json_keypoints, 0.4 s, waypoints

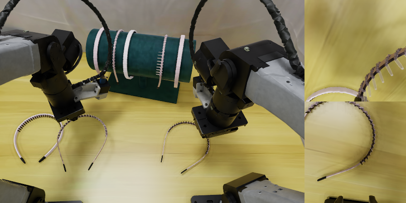R 159 -177 113, 1 0 -100, 21 -98 1, 26. L 235 169 73, -1 0 -100, -88 -47 1, 3. Camera -58 -21 592, 54 -4 -84, -4 -100 2
{"right": {"points": [157.5, -176.6, 232.6, 153.7, -154.5, 112.4, 163.5, -199.8, 112.7]}, "left": {"points": [236.6, 169.1, 192.5, 225.2, 163.5, 72.7, 245.2, 174.1, 72.4]}}

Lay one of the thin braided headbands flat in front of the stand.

{"right": {"points": [159.0, -176.8, 232.5, 153.7, -154.8, 112.4, 163.6, -199.5, 112.5]}, "left": {"points": [238.2, 155.9, 204.5, 229.1, 151.5, 84.5, 248.1, 157.8, 84.5]}}
